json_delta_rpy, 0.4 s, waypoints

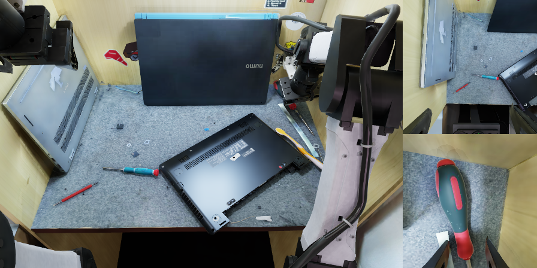R 502 -285 26, 39 -10 -92, 11 -98 15, 40. L 267 226 317, 46 -1 -89, 3 -100 2, 92. Camera -91 -4 574, 65 -2 -76, -2 -100 1

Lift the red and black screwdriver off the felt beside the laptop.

{"right": {"position": {"x": -3.0, "y": 2.6, "z": -7.4}, "rotation": {"roll": 0.0, "pitch": 0.4, "yaw": 0.3}, "grip": 0.43}}
